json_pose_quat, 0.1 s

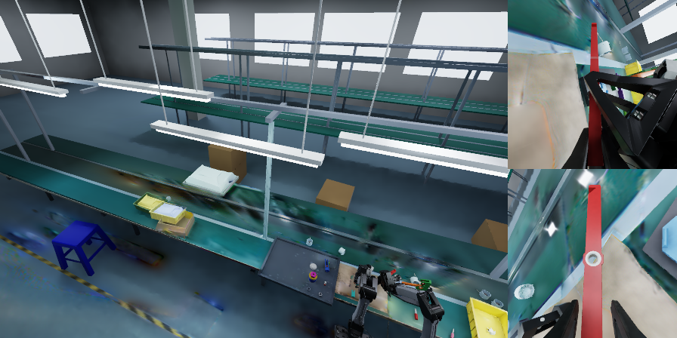R 438 -19 87, 76 -10 -65, -57 -58 -58, 36. L 396 23 93, 36 -85 -39, -32 -51 80, 12. Camera -861 589 1754, 80 25 -54, 30 -95 0
{"right": {"position": [0.438, -0.019, 0.087], "rotation": [0.151, -0.799, 0.431, -0.391], "gripper": 0.036}, "left": {"position": [0.396, 0.023, 0.093], "rotation": [0.493, 0.833, -0.048, 0.246], "gripper": 0.012}}

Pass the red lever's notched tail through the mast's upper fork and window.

{"right": {"position": [0.427, -0.017, 0.098], "rotation": [0.150, -0.797, 0.434, -0.393], "gripper": 0.037}, "left": {"gripper": 0.000}}
